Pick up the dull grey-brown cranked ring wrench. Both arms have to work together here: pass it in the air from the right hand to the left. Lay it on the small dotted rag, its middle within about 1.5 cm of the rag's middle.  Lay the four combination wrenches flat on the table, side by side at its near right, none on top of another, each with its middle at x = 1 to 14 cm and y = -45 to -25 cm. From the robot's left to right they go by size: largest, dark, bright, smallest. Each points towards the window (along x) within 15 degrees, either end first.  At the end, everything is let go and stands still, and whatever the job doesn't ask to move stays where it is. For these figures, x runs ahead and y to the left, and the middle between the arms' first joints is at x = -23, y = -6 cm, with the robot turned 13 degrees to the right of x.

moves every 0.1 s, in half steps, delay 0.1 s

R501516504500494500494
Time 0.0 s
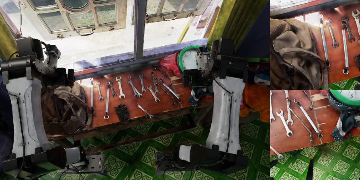C559 R565642347499590544600500501095 L427640348500588548600499500095

R501532508500486500494
R501564516502472502482
R500580524506460501485
R495600535511444502474
R493610548517434503481
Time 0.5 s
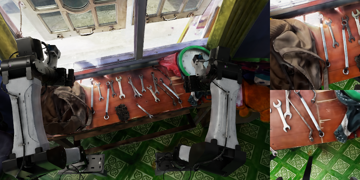C559 R566658348492592539599503514066 L427640348500588548600499500095

R495616556519428503471
R494622562519424503481
R493612560521428503477
R492600554521432503486
R493568544521446503487
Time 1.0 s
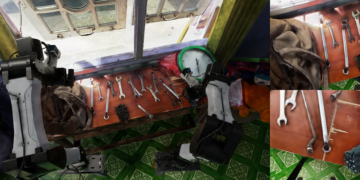C559 R567687356473590534584505554024 L427640348500588548600499500095

R493544535519456503494
R491520522515472504500
R489506510509482505500
R488500502505490505500
R488500498501492506500
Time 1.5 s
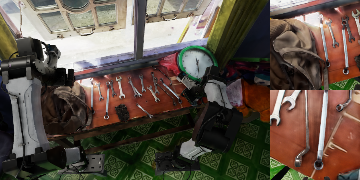C559 R567691360470588536576500565020 L427640348500588548600499500095

R489502496499494506500
R487502494497496509500
R489502494497498507500
R493502493497498507500
R495502495
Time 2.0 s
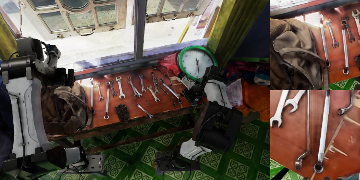C559 R566691360467587537574500567020 L427640348500588548600499500095

R497502494
R499502496
hold
hold
hold
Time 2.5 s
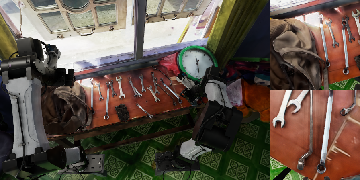C559 R566691360466587536574502567020 L427640348500588548600499500095

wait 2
R491508507
R480518517
R461536533
R444550545
R447558547501504496500
R463558546503508493500
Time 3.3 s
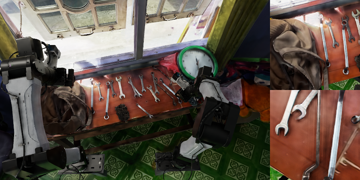C559 R558698363463587532572506569020 L427640348500588548600499500095

R486550537505510493500
R497544531507510493500
R504526524507508495500
R503512520507506495500
R503500518507504495500
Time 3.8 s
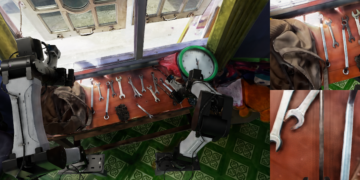C559 R555706366464587533574505567020 L427640348500588548600499500095

R502500514505502495500
R502502510503502495500
R501502508
R499502506
hold
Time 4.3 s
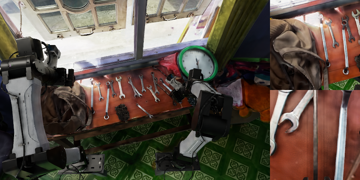C559 R556706368466587535575503566020 L427640348500588548600499500095

hold
hold
hold
hold
hold
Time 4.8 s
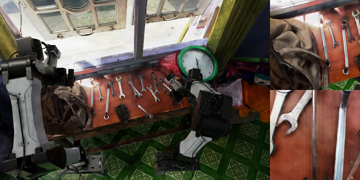C559 R556706368467587536575502566020 L427640348500588548600499500095

R500508498
R500516498
R500524500
R500528502
R501528504
R501524504
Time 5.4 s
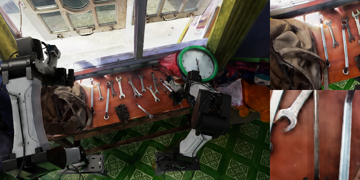C559 R555711367466588534575503566020 L427640348500588548600499500095

R501514506
R501506506
R501500506
R501500504
R500502502500500500481
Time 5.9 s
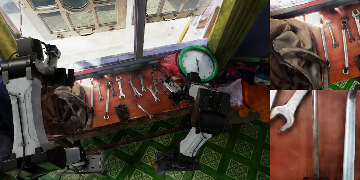C559 R556713367467587535575502566020 L427640348500588548600499500095

R500502502500500500481
R500502502500500500495
R500502500500500500495
R500502500500500500495
R500484500
R500466500
R498426500 L513510504496494499500
R498386502 L527518506489488496500
R470364493504496499495 L555540514478472491500
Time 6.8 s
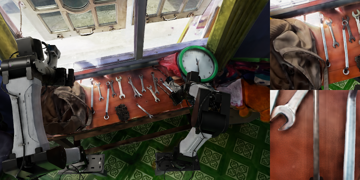C559 R556709367467589532575504566006 L429640348500588547600499501095

R440360481506494499495 L574562519466458489500
R397408452502492502495 L591580522455442485500
R372452433498492502495 L596588519449428486500
R365484426496494503495 L598584519447420486500
R369498430498498500495 L602578516449416488500
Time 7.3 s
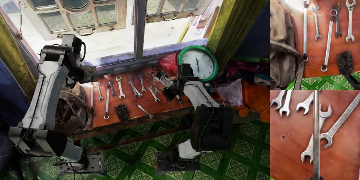C559 R532695356464589528567503574006 L453658356500598519595494529095

R374492445504500501495 L603578514447416488500
R374486457509504503495 L609578509445416486500
R384480468513506504495 L601572500453424483460
R393480477513508504495 L596564493461430482460
R421478490513510506495 L572544484471444486464
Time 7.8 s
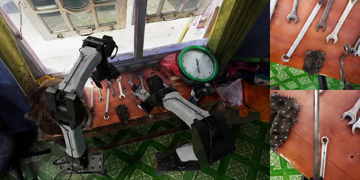C559 R507698343464590523561504579006 L473673361506600495577498564055

R443476501513510506495 L558528493480456487484
R472478515511512506495 L534514495487472492492
R485480519509510505495 L515508496489482496500
R493480521509508505495 L507504493492490499500
R493478519509506505495 L501504492492494501500
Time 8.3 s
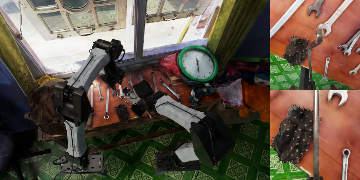C559 R502698341465590525563503577006 L480676361513599492565497576040

R491476520511504506495 L501504492490496502500
R491476518511502506495 L498504490490496502500
R490476516509500507495 L498504488490498504500
R492478513509500505495 L496504486492498503500
R493480509507500505495 L496500488494498503500
